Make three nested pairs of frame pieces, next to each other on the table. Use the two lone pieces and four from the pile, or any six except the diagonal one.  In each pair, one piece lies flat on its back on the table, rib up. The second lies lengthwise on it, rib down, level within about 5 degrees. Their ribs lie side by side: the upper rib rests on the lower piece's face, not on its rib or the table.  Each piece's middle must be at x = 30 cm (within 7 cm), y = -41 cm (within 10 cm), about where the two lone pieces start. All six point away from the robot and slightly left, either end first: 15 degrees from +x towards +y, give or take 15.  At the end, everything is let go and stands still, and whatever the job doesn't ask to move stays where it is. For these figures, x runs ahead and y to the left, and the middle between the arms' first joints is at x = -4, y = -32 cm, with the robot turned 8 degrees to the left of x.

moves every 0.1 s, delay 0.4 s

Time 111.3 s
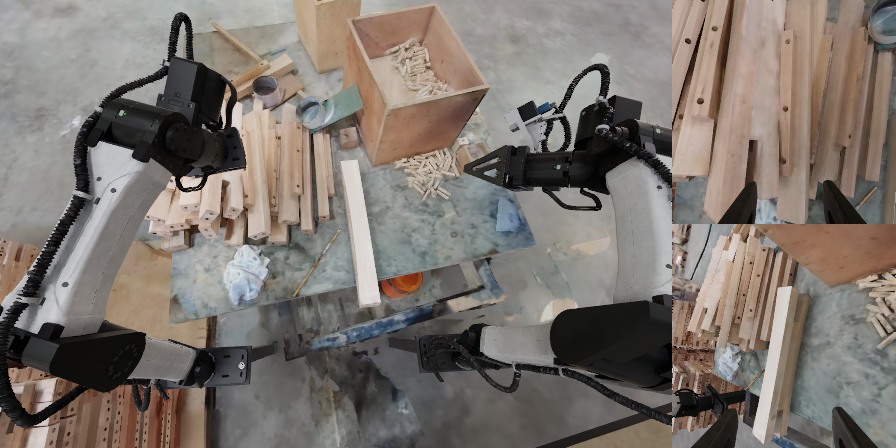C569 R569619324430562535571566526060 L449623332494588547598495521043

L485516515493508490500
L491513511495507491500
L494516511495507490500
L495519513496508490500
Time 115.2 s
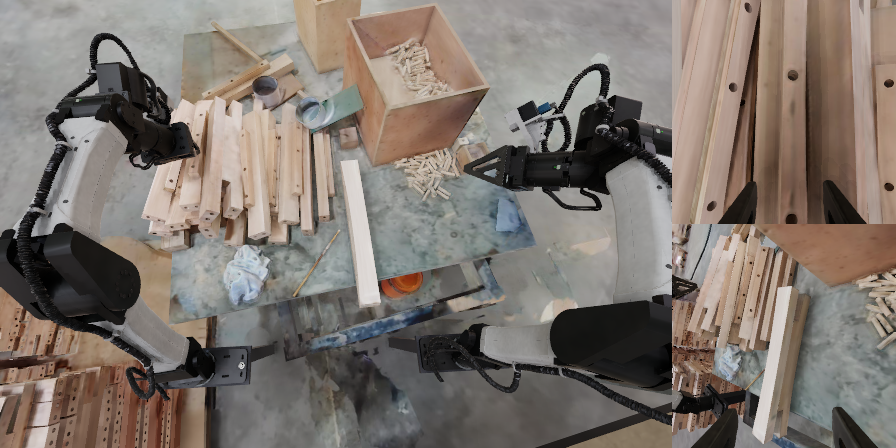C569 R569619324430562535571566526060 L418645350505592540597487519043

L506499500500502497500
L506500500500502497500
L507500500500502497500
L507500500500502497500
L506500500500502497500
L506500500500502497500
L506500500500502497500
L506500500500502497500
L507499500500502497500
L506500500500501497500
L504500500
L504500500
L504500500
L503500499
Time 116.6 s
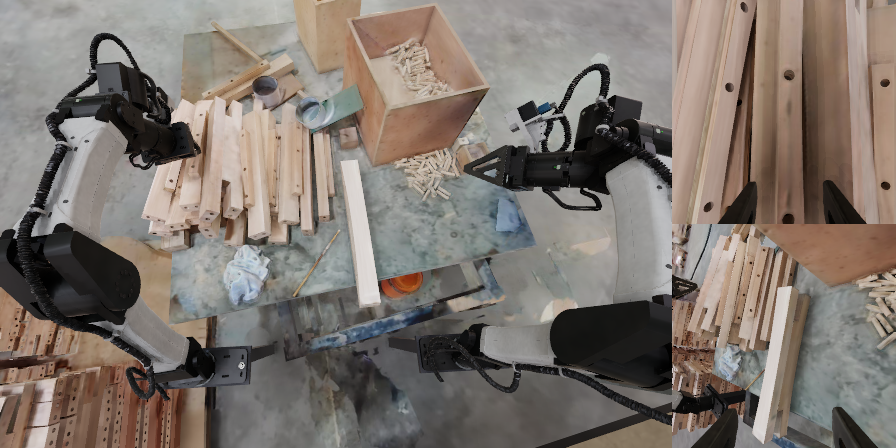C569 R569619324430562535571566526060 L418645350506592540597485518043

L503502500
L503503501
L503508503500502499500
L502513506
L502518507
L502519509
L502517509
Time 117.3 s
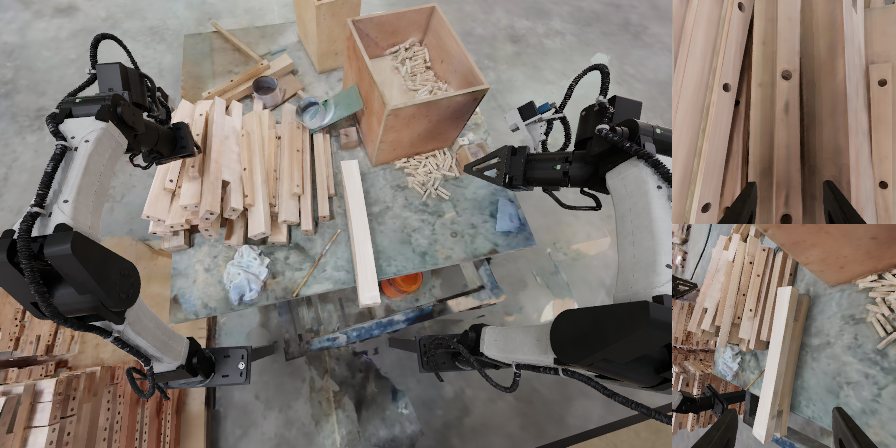C569 R569619324430562535571566526060 L418645350507591540597485518043

L501515509
L502511508
L502508506
L503507504500502499490
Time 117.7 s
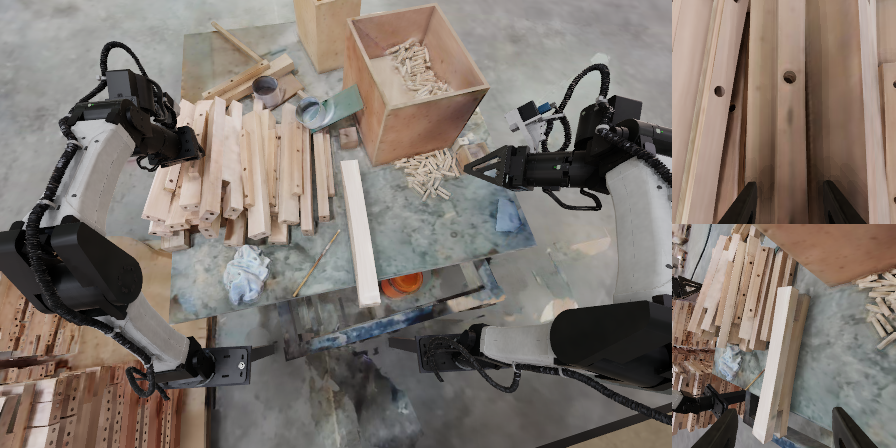C569 R569619324430562535571566526060 L418650352507592539597485517043

L504506502499502499490
L504504500499502499495
L504503499
L504503499
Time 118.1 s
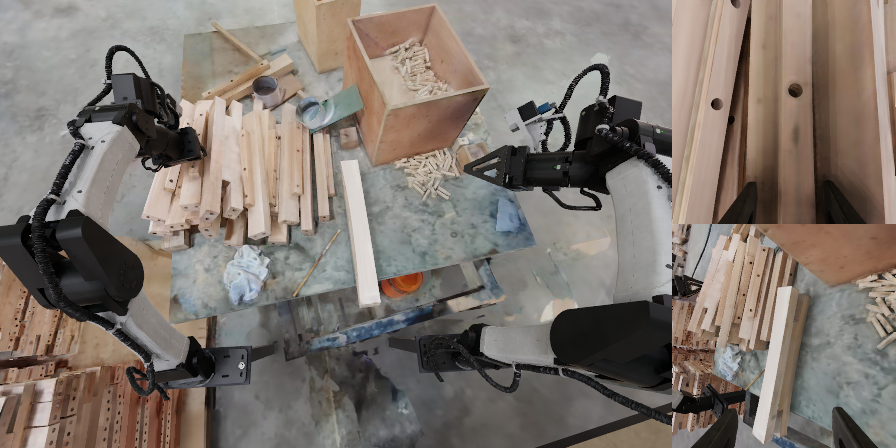C569 R569619324430562535571566526060 L418653354507591540597485517039

L504503499
L504503499499501499492
L504503499499501499491
L504503499499501499495
L503503499
L503503499
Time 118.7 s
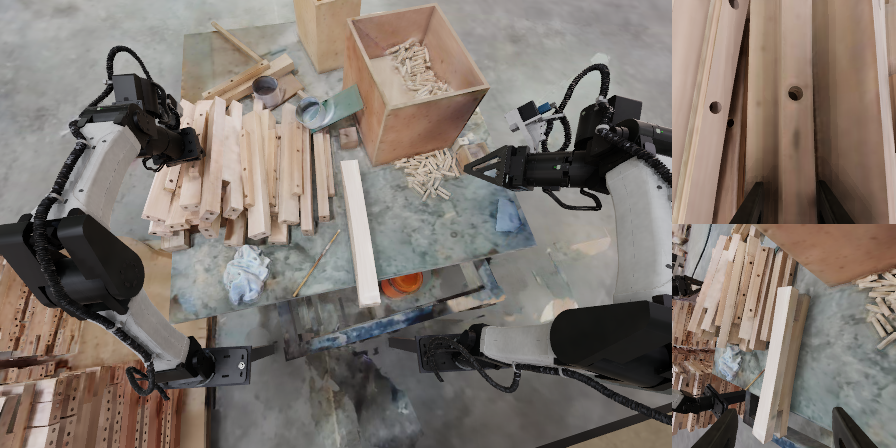C569 R569619324430562535571566526060 L418653355507591540597485517031

L503502499
L503502499499501499474
L502502499499500499474
L502503499499500500480
L502503499499500500480
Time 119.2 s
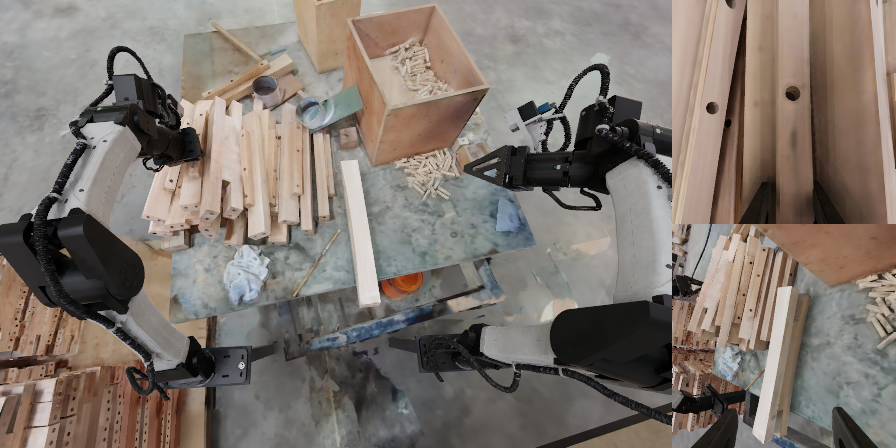C569 R569619324430562535571566526060 L418654355508591540597484516026

L502503499499500500480
L502502499
L501502499
L501499498
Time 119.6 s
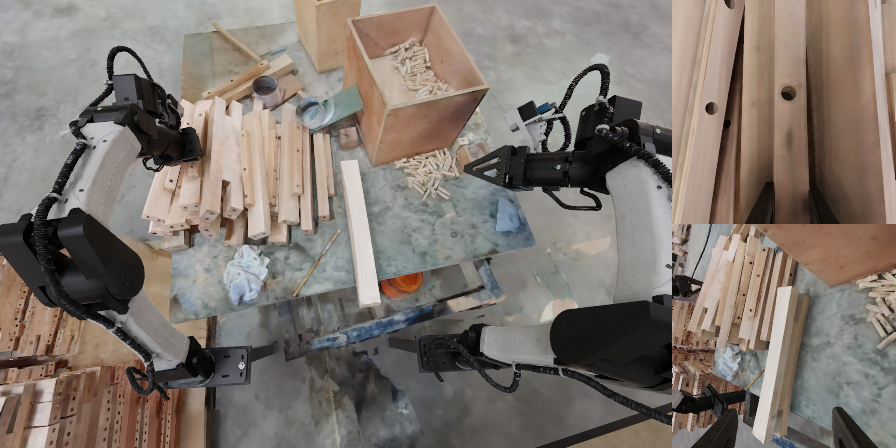C569 R569619324430562535571566526060 L418653355508591540597484516021

L501496498
L502488497
L502480496
L502467494
L503456492
L506442489
L509431489504501500490
L518424486507501501490
L526421484510502501490
